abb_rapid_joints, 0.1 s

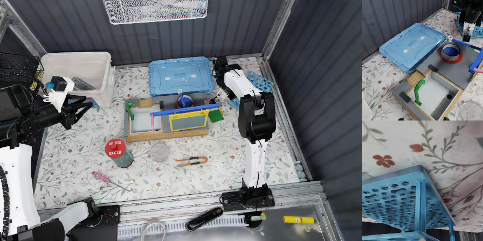R joints 6 125 101 -54 29 -112, 472 -340 72, 22 -46 -86, 91 42 1, 4. L joints 11 69 82 -57 52 37, 301 227 358, 59 -69 -43, -76 -65 -1, 30. Camera -91 -49 923, 46 -3 -89, -10 -99 -2
T_ROB_R: MoveAbsJ [5.9,124.6,100.7,-54.1,28.6,-111.7], vmax, fine, tool0;
T_ROB_R: g_MoveTo 4.4;
T_ROB_L: MoveAbsJ [10.6,68.9,82.3,-56.7,51.7,36.9], vmax, fine, tool0;
T_ROB_L: g_MoveTo 29.9;

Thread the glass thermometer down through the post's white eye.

T_ROB_R: MoveAbsJ [6.1,124.6,101.2,-55.3,28.6,-111.5], vmax, fine, tool0;
T_ROB_R: g_MoveTo 0.0;
T_ROB_L: MoveAbsJ [10.0,69.0,82.0,-55.8,51.2,36.4], vmax, fine, tool0;
T_ROB_L: g_MoveTo 30.3;
